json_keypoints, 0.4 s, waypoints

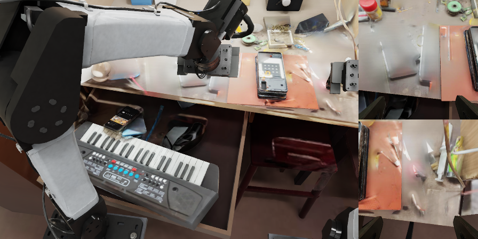R 375 -315 91, 51 0 -86, 0 -100 0, 91. L 396 21 117, 62 -1 -79, -1 -100 1, 91. Camera -85 -5 560, 57 14 -81, 14 -99 -8
{"right": {"points": [313.9, -314.7, 193.7, 375.6, -259.4, 90.6, 375.3, -370.7, 90.9]}, "left": {"points": [321.8, 22.4, 211.7, 395.3, -34.8, 117.7, 396.5, 76.7, 116.9]}}

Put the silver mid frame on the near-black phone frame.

{"done": true}
